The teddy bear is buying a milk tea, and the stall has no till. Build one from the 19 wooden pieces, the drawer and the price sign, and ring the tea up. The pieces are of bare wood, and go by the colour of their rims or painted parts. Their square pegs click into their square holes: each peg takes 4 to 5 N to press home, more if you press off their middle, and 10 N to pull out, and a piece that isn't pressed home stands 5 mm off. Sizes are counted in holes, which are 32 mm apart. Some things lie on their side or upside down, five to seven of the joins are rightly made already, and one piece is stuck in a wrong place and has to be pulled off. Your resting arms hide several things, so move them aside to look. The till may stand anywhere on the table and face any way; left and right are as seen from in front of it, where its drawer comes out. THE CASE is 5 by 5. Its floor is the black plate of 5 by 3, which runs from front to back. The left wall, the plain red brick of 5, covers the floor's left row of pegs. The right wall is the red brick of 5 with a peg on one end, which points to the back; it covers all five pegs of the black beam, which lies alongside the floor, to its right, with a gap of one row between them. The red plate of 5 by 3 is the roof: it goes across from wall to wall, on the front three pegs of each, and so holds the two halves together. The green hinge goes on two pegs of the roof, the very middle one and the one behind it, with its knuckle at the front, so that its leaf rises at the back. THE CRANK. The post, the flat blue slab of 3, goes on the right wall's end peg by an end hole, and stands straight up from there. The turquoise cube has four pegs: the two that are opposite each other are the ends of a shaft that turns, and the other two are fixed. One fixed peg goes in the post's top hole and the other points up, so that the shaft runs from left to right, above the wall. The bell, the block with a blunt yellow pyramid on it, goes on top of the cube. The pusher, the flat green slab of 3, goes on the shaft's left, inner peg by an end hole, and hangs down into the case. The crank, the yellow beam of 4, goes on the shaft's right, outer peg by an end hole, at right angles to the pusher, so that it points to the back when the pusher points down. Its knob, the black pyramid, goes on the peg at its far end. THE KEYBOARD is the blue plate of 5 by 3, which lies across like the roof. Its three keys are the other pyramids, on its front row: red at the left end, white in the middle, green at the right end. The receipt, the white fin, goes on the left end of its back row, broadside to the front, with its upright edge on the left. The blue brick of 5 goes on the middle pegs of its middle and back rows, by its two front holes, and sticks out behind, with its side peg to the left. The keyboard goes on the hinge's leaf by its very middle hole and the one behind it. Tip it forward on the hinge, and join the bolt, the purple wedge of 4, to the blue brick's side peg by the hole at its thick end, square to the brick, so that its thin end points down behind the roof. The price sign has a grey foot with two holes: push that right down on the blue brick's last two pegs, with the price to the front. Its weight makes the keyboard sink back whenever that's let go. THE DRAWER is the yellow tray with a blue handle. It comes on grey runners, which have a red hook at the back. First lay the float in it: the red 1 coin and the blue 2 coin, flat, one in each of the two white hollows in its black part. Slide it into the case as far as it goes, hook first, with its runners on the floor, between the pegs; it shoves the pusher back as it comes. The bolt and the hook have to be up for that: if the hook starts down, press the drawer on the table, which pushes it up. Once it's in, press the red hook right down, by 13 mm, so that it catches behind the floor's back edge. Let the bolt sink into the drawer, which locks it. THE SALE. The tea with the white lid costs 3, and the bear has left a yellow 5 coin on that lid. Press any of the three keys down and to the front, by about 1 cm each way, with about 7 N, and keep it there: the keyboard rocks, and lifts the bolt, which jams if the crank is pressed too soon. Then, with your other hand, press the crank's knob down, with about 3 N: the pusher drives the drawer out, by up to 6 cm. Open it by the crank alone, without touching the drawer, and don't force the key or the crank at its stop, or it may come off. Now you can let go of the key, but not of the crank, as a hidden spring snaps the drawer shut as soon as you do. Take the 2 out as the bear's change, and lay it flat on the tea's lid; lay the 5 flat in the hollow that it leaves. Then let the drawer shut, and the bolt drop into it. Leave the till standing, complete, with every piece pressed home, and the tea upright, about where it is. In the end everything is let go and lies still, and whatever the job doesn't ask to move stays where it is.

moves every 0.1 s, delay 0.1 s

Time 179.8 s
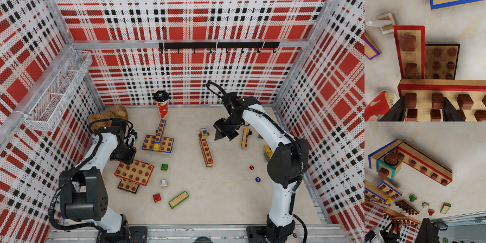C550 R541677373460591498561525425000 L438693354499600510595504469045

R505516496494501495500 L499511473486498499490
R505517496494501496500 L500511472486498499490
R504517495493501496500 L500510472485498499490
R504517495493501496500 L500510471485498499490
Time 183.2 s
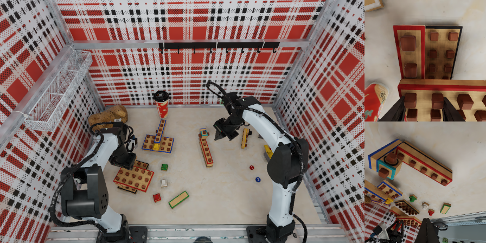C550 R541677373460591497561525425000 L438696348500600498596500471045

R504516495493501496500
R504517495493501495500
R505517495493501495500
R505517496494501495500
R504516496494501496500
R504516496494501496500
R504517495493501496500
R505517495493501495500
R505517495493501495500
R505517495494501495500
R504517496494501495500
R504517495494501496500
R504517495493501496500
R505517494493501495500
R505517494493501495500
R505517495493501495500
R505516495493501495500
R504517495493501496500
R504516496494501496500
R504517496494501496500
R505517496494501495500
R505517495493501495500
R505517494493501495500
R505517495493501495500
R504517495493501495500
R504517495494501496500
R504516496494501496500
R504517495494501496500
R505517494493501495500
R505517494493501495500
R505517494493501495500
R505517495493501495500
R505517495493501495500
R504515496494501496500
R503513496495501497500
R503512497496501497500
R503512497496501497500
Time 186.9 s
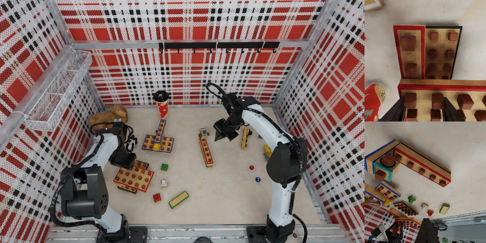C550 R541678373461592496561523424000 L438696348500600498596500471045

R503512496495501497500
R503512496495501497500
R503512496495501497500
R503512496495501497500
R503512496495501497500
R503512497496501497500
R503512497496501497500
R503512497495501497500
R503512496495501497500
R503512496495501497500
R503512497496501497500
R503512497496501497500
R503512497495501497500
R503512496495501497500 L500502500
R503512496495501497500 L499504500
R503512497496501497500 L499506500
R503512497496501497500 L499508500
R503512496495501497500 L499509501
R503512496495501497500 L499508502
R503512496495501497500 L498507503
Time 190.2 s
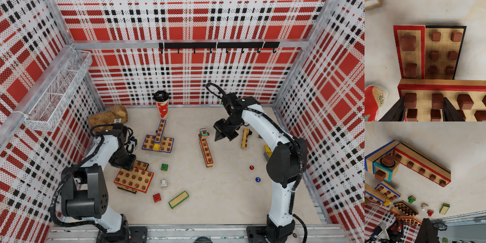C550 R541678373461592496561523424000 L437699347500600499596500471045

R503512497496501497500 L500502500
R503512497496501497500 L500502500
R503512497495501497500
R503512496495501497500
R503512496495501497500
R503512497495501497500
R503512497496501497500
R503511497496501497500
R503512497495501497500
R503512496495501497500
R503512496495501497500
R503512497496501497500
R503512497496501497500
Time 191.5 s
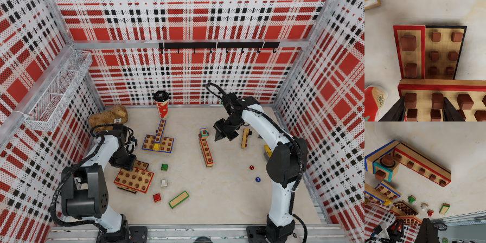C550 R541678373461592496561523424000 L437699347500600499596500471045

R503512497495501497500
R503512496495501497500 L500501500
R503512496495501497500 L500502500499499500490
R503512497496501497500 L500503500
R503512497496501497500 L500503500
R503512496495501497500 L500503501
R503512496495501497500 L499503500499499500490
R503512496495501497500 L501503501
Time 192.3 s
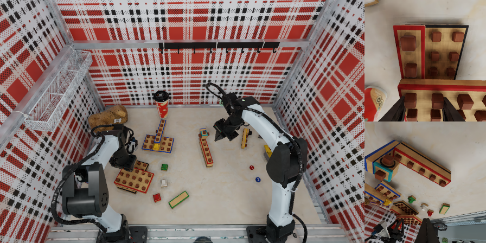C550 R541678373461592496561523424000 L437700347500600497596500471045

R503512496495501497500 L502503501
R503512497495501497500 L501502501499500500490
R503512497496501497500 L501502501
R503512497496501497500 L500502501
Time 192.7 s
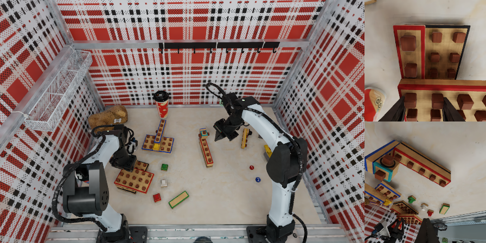C550 R541678373461592496561523424000 L437701348500600497596499471045

R503512497495501497500 L500502501
R503512496495501497500 L501502501
R503512496495501497500 L501502502
R503512497496501497500 L501502501
R503511497496501497500 L501502501
R503512496495501497500 L501502501
R503512496495501497500 L501502501
R503511496495501497500 L501502501
R503512497496501497500 L501502501
R503511497496501497500 L501502501
R503512497495501497500 L500502501
R503511496495501497500 L500502501
R503512496495501497500 L500502501
R503512497496501497500 L501502501
R503511497496501497500 L501502501
R503512497495501497500 L500501501
R503512496495501497500 L500502501
R502512496495501497500 L500502501
R502511497496501497500 L501502501
R503511497496501497500 L501502501
R502512497496501497500 L500502501
R503511496495501497500
R503512496495501497500 L500502501
R503511496495501497500 L501501501
R503512497496501497500 L501505498498500500490
R502511497496501497500 L502512495
R502511497495501497500 L502522489495500499490
R503512496495501497500 L503530484493500499490
R503511497495501497500 L503536479491500499490
R502511497496501497500 L504539478490500498490
R502511497496501497500 L504541476488500498490
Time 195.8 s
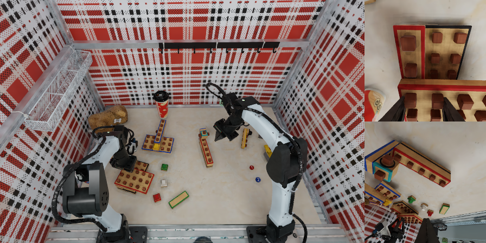C550 R541678373461592496561523424000 L437703347499600498596500471045

R502511497496501497500 L505539473486500498490
R502511497496501497500 L505544470484500497490
R502511497495501497500 L505542470485500497490
R502511497496501498500 L505544467484500497490
R502510497496501498500 L506546465482500497490
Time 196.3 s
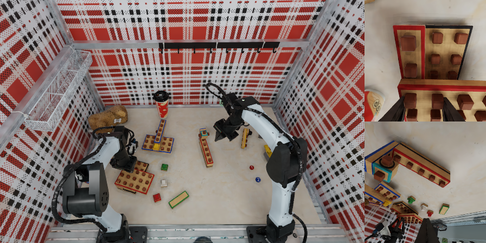C550 R541678373461592496561522424000 L437703347499600498596500471045

R502509497496501498500 L506546464482500497490
R502509497496501498500 L506545465482500497490
R502509497496501498500 L506543465482500497490
R502509497496501498500 L506543465482500497490
R502509497496501498500 L506542465482500497490
R502509497496501498500 L505541465482500497490
R502509497496501498500 L505540465482500497490
R502508497497501498500 L506540465482500497490
R501506498 L506540466482500497490
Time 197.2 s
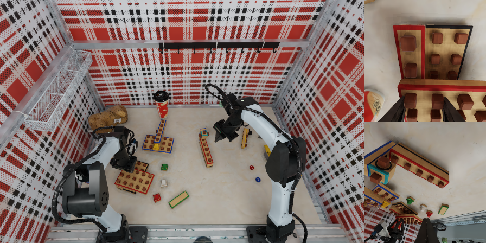C550 R541680372462592494561520424000 L437703347499600498596500471045

R501503498 L506540466482500497490
R501503498 L505540466482500497490
R500503498 L506540466482500497490
R500503498 L506539466482500497490
R500503498 L506539466482500497490
R500503498 L505539466482500497490
R501503498 L500500500500500500490
R501503498
R500502499 L500502498
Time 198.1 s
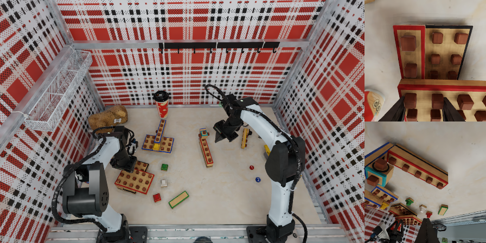C550 R542680372463593494561519423000 L437703347499600498596500471045

L501503498
L501502498
L501502498
L501502498
L501502498
L501502498
L501502498
L501502498
L501502498
L501502498
L501502498
L500501498
L500501499500500500490
L500500500
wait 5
L500490500
L500480501
L503462498
L506445496501498500490
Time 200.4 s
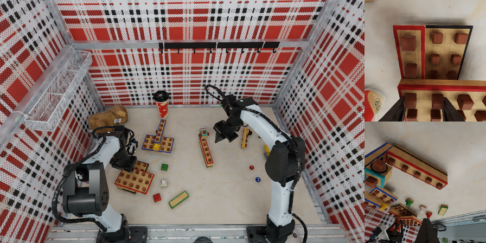C550 R542681372463593493561519423000 L437702347499600497596500471045

L517434491502495500490
L527429484503491500490
L535438488503489499490
L535451495504487498490
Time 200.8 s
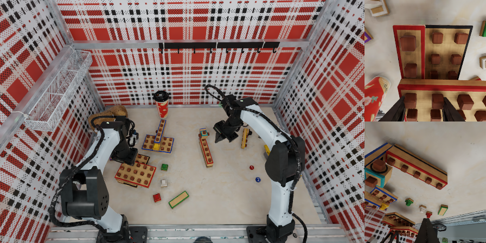C550 R542681372463593493561519423000 L442686349499600500596501474045

L533462503504485497490
L523474503503487498490
L526478508503487497490
L530479512504487496490
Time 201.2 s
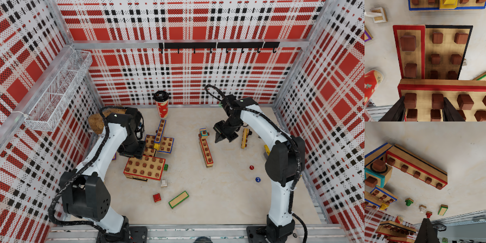C550 R542681372463593493561519423000 L452676350499600503598501483045

L537476517506487495490
L530478514507490495490
L530479513506489495490
L533480513505489495490
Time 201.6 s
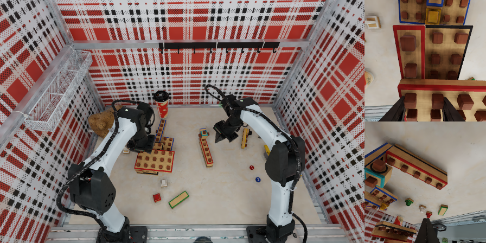C550 R542681372463593493561519423000 L462673355501600506600500491045

L540479517506488494490
L532482513506491494490
L532485511505490494490
L534486512504490494490
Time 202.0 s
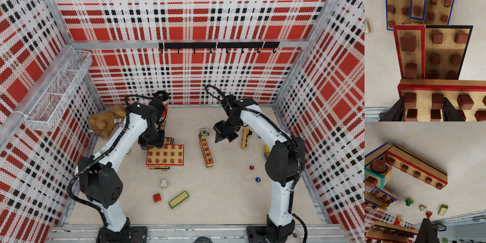C550 R542681372463593493561519423000 L473671359503600508600497498045

L542486517504489494490
L534487513504492495490
L532492512503492496490
L531497511501491497490
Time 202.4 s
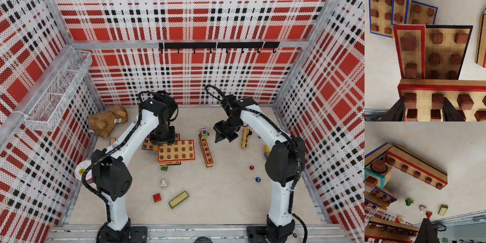C550 R542681372463593493561519423000 L485672364505600508600495506045

L537500515500491497490
L529498511501493497490
L526504510500494498490
L523508508498494499490
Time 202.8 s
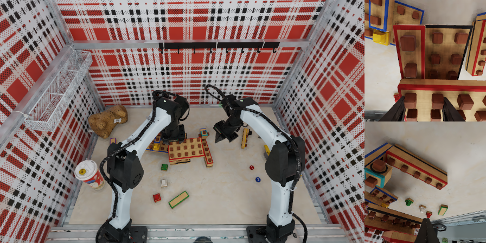C550 R542681372463593493561519423000 L494677368504600504599496512045

L527514513498494500490
L521510510498495500490
L518510504498497500490
L514505501499497500490
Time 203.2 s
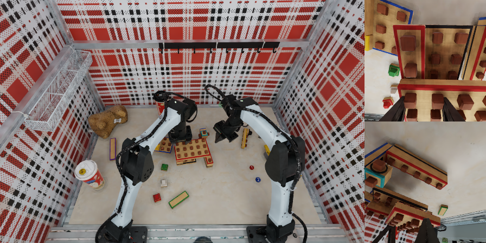C550 R542681372463593493561519423000 L501687372501600500599499516045

L513503502499497499490
L513503502
L511502501500498499490
L509499500
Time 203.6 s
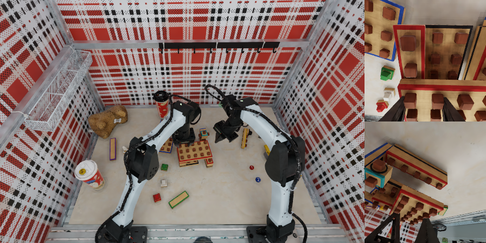C550 R542681372463593493561519423000 L503692373499600497598502518045

L508497501
L507496501502499498490
L507496501502499497490
L506499500
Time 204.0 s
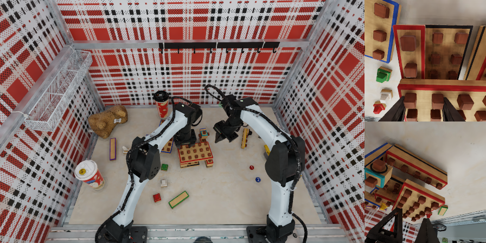C550 R542681372463593493561519423000 L504694373499600497598502519045

L505502499
L505500499
L505496499
L505492500
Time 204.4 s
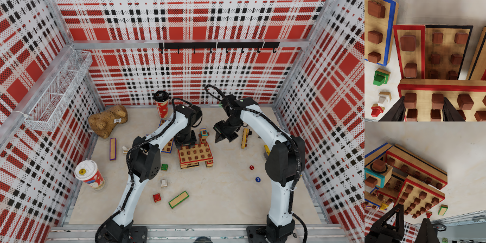C550 R542681372463593493561519423000 L504696373498600496598502519045

L505492499
L504492498
L504492498
L504491498
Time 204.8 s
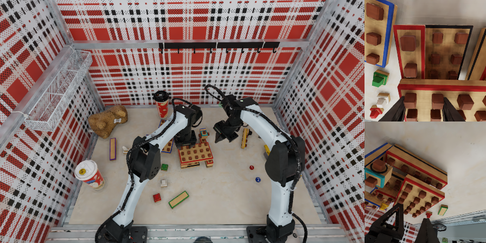C550 R542681372463593493561519423000 L505697374499600497598502519045

L504491498
L504491498
L504491498
L504491498
L504491498
L503491498
L502491499
L501491500
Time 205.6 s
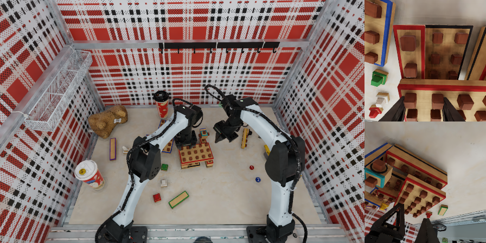C550 R542681372463593493561519423000 L505697373499600497598502519045

L501492500
L501491500
L501491500
L501491500
L501491500
L501491500
L500492500
L500492500
L500492500
L500492500
L500492500
L500492501
L500492500
L500492500
L500492500
L500492500
L500492500
L500492500
L500493500
L500494500
L500497500
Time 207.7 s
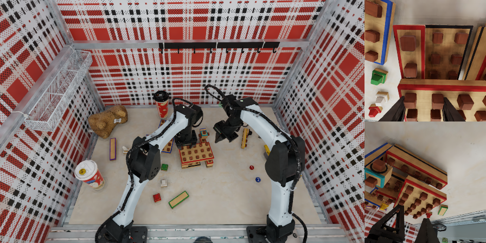C550 R542681372463593493561519423000 L506695373500600498598501519045

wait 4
L500502500
L500504500
L500506500
L501507500
L501509499
L501510500
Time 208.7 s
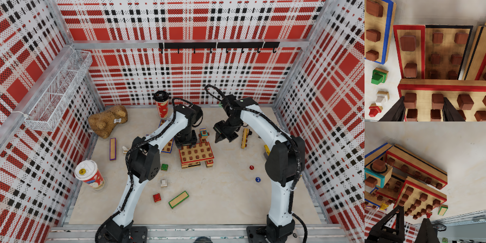C550 R542681372463593493561519423000 L506695373500600497598501519045

L501510500
L502509501
L502508502
L502508501
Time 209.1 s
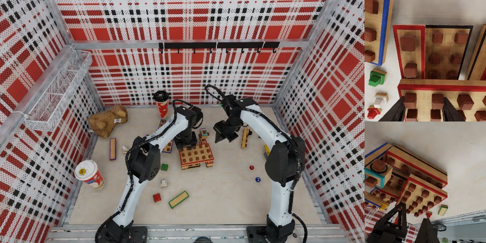C550 R542681372463593493561519423000 L506698372499600497598501519045

L502507501
L501506501
L501505501
L501505501
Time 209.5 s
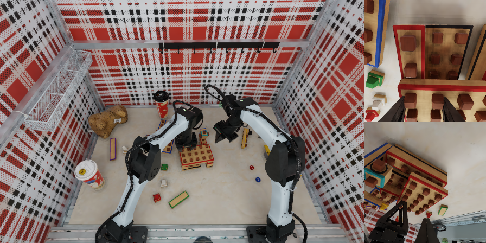C550 R542681372463593493561519423000 L506699372500600497598501519045

L500504501
L500504501
L500504501
L500504501
L500503500
L500503500
L500503500
L500503500
L500503500
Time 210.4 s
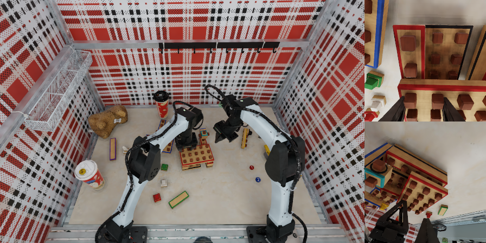C550 R542681372463593493561519423000 L506699372500600497598501519045

L500503501
L501502501
hold
hold
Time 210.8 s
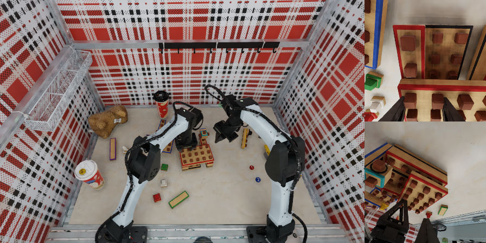C550 R542681372463593493561519423000 L506700372500600498598500519045

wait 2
L499502500
L499502500
L499503500
L500502501499500501490
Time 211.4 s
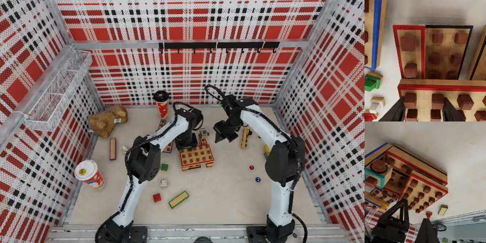C550 R542681372463593493561519423000 L506700372500600498598500519045

L499503501
L499503501
L499504501
L500505500
L500506501
L500507501
L500507501
L500507501
L500507501
L500507501
L500507501
L500507501
L500507501
L500507501
L500507501
L500506501
L500505501
L500503501
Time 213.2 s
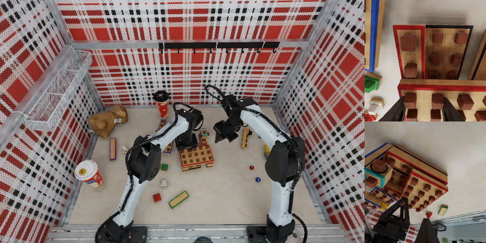C550 R542681372463593493561519423000 L506702372500600497598501519045

hold
hold
R493505498496502502500
R485511497493503503500
R481518497491504504500
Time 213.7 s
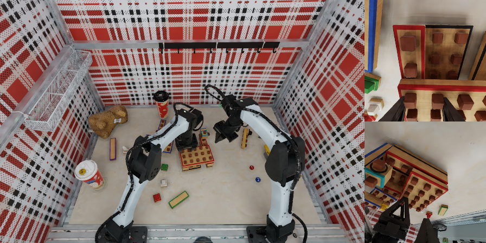C550 R542681372463593493560518422000 L506702372500600497598501519045

R479521496491504505500
R480517497492504505500
R483513498494504505500
R486508499496502504500
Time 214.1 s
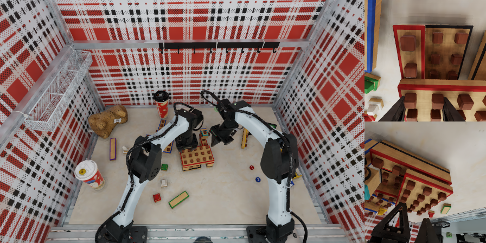C550 R537688371461591486557512418000 L507702373500600497598500519045

R490508499498501503500
R493508498
R494509498
R494509499
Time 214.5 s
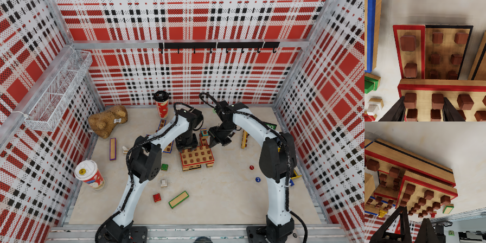C550 R536691371459590484555510417000 L507702373500600497598500519045

R494508500
R494508500
R494505499
R494502500
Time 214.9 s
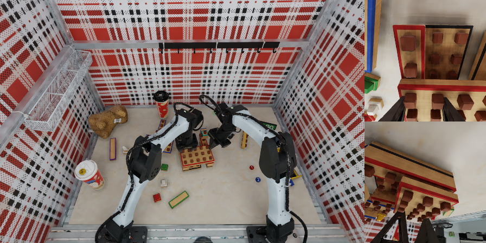C550 R536694371459590485555511417000 L507702373500600497598500519045

R494501499
R495500499
R495500498
R495500498
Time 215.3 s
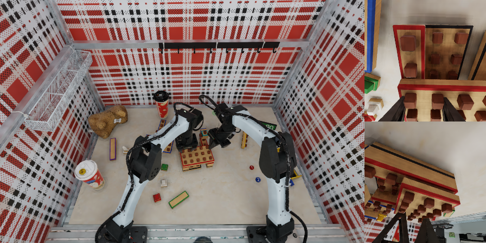C550 R536694371459590485555511417000 L507702373500600497598500519045

R495500498
R495500498
R495500498
R495500498
R496500498
R497501499
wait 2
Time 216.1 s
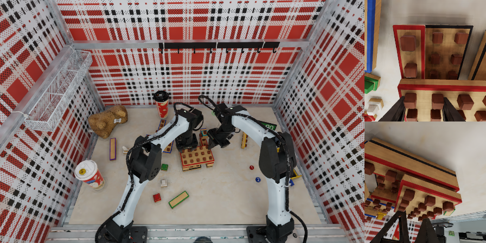C550 R535694371458589485555512417000 L507702373500600497598500519045

hold
R499505499
R499509499
R499510499
R499510500
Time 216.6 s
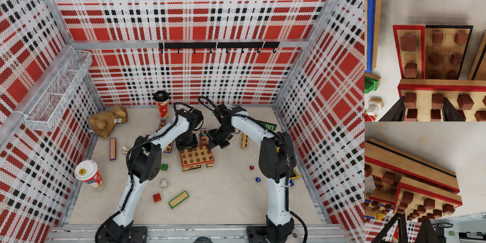C550 R534696370458589484555511417000 L507702373500600497598500519045

R499507501
R499506501500500500500
R500507500499500499500
R502510499498500498500 L500501499
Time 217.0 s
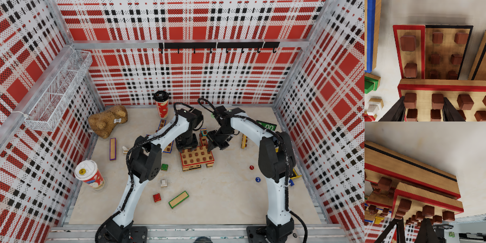C550 R534698370458589484555511417000 L507702373500600497598501519045

R503511498498500498500
R505514497497500497500 L500502500
R506518496496500496500 L500502500
R508521495496499494500 L501503500
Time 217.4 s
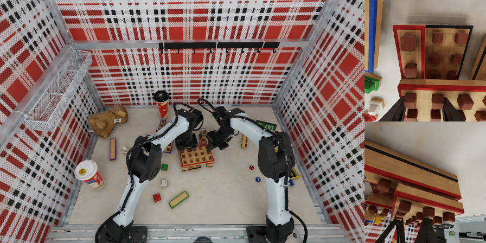C550 R534698370457589483555511417000 L506702372500600497598501519045

R509523495495500494500 L501503500
R510526493494500493500 L501503500
R511530492494500492500 L501503500
R512533491493499491500 L501504500
R513535490493499491500 L501504500
R514537489492499490500 L501503500
R516538488492499489500 L501501500501500499490
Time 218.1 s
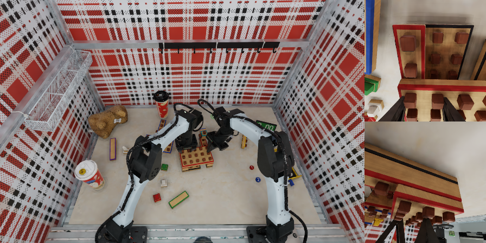C550 R534699370457588482555510417000 L506703372499600496598501519045

R517540487491499488500
R518544486491499487500
R519547485490499486500
R521550484489499486500
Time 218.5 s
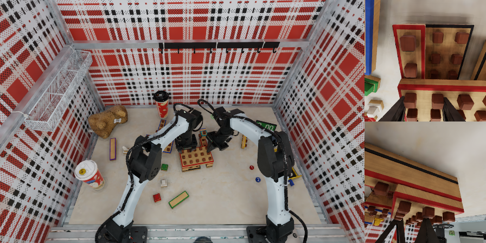C550 R534699370457588482555510417000 L506703372500600496598501519045

R521551483489499485500
R522552483489499485500
R522552483489499484500
R521551484490498485500
R521550484490498485500
R521550484490499485500
R521550484490498485500
R521550484490498484500
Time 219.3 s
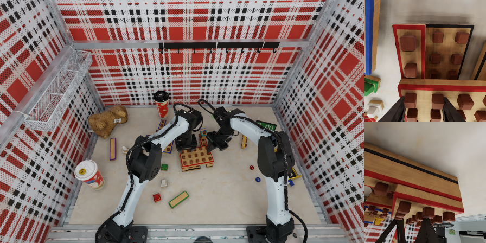C550 R534699370456588482554510417000 L506703372500600496598501519045

R521550484490498484500
R521551484490498484500
R520548485490498485500
R519544486491499486500
R518542487492499487500
R516538488493499488500
R515535489494499489500
R513531491495499489500
R512529492495499490500
R511526493496499491500
R510522494497499492500
R509519495497499493500
R507515496498499494500
R506512497499499494500
R505510498500499495500
R504507499500499496500
R503504500501499496500
R502502500501499497500
R502501500501499497500
R502501501502499497500
R502501501502499497500
R502501500502499497500
R502501501502499497500
R502501501502499497500
R502501501502499497500
R502501500502499497500
R502501500502499497500
R505491501501500499531 L501500500501500500514
R507480501500500500531 L500500500500500500512
R515477503504494502521 L500500500500500500509
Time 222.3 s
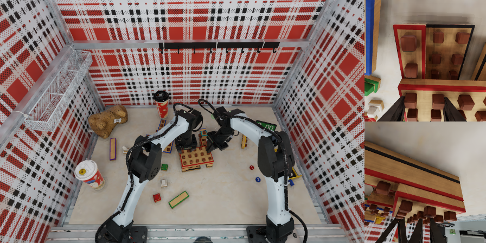C550 R534699370455588482554511417020 L505703372499600496598502519052

R521475508509488504500 L503500500
R525480511513482506500 L505499501506500498500
R525481512516479507500 L506497502512500499500
R521483513518476508500 L505496502518500501500
